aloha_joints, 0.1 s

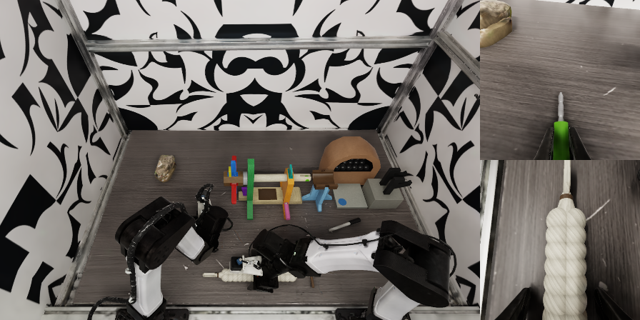R joints 62 96 41 -5 -14 -25, 125 29 16, 0 54 -84, 100 2 1, 63. L joints -34 109 27 46 -38 -26, 356 180 13, 86 14 -49, 17 -99 1, 13. Camera -126 59 882, 63 0 -78, 0 -100 0
[-0.595, 1.897, 0.474, 0.808, -0.665, -0.449, 0.15, 1.085, 1.668, 0.710, -0.088, -0.246, -0.429, 0.70]

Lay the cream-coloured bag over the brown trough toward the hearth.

[-0.595, 1.897, 0.474, 0.808, -0.665, -0.449, 0.00, 1.090, 1.688, 0.714, -0.057, -0.233, -0.420, 0.70]
